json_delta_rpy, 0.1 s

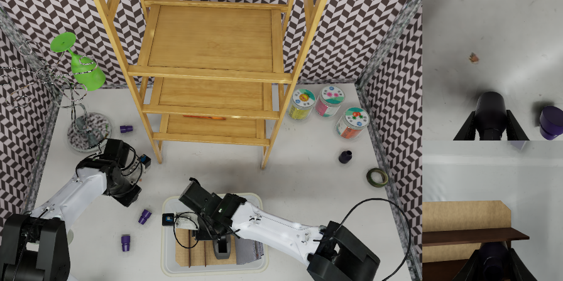R 214 40 60, 10 34 -93, 99 3 12, 33. L 313 246 32, 9 -5 -99, -60 -80 -1, 34. Camera 15 -3 941, 47 0 -88, -2 -100 -1

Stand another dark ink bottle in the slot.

{"right": {"grip": 0.32}, "left": {"position": {"x": -1.7, "y": 0.2, "z": -1.8}, "rotation": {"roll": 0.0, "pitch": 0.4, "yaw": 0.1}, "grip": 0.30}}
